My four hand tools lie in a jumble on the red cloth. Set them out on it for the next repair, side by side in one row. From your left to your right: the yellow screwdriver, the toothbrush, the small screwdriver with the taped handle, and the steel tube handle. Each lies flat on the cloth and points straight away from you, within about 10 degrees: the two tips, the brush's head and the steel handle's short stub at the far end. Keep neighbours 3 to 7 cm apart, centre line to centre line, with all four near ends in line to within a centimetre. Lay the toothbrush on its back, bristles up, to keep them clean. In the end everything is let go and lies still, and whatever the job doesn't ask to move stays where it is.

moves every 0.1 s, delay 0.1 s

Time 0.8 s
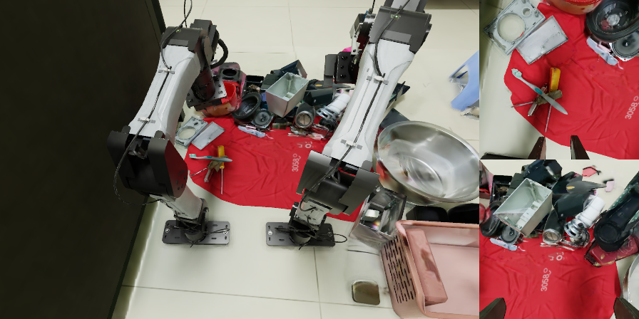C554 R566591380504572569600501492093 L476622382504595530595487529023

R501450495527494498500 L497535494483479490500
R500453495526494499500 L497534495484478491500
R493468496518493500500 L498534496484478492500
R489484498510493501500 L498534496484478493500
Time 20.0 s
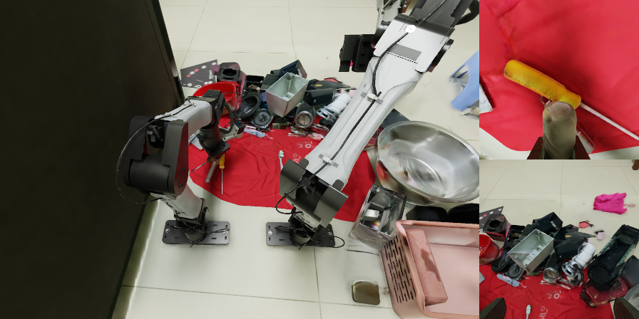C554 R567576379502548588600501497093 L477666377504599515558510419023

L501493501
L501494502
L500496501
L500497501
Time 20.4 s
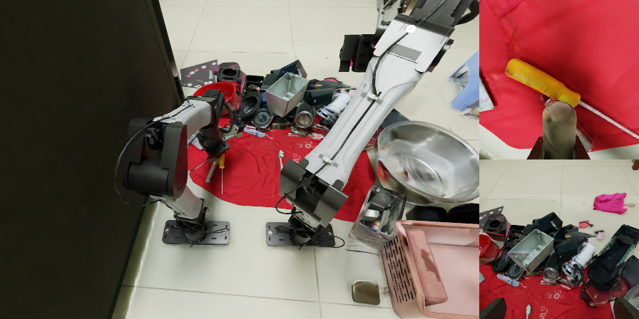C554 R567576379502548588600501497093 L477665377504599516558511419023

L501498501
L501499502
L500499502
L500499502
L501499502
L501499502
L501499502
L500499502
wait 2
L501499501501514502490
L500499501502528505490
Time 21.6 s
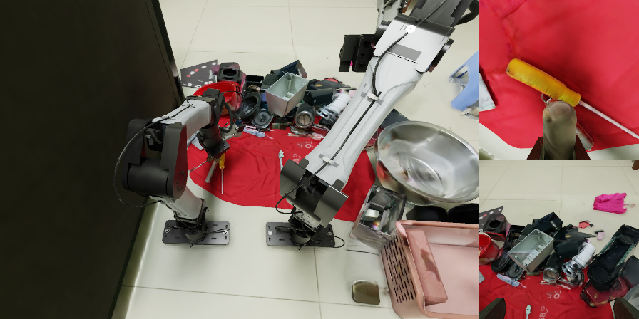C554 R567576379502548588600501497093 L477665377504598517556511418023

L500500500502545508490
L500500500503557510490
L500500501503558510490
L500500500503556510490
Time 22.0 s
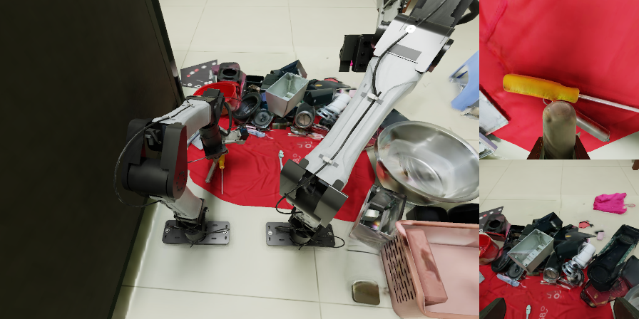C554 R567576379502548588600501497093 L478665377504599517521515403023

L515500496501546510490
L529500491500537511490
L524500492500524508490
L522502491499518509490
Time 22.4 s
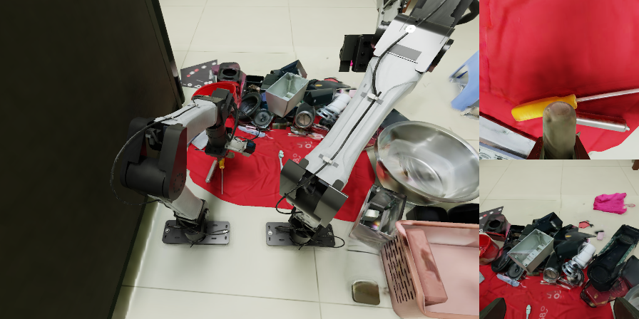C554 R567576379502548588600501497093 L486664375505598517471518406023

L525503489498517512490
L521503491498514510490
L521503492499513510490
L524503491499514511490
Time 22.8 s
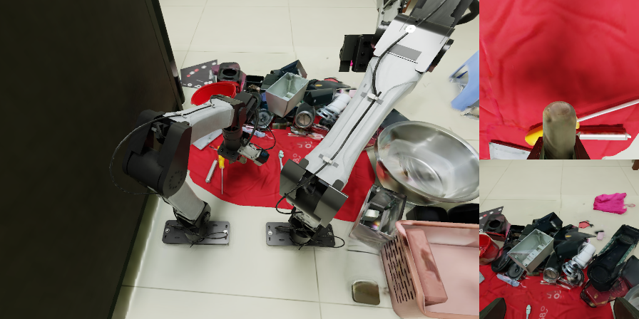C554 R567576379502548588600501497093 L494664372500599515454513412023

L520503493499511509490
L521503492499511510490
L525503491499514511490
L521503493499511509490
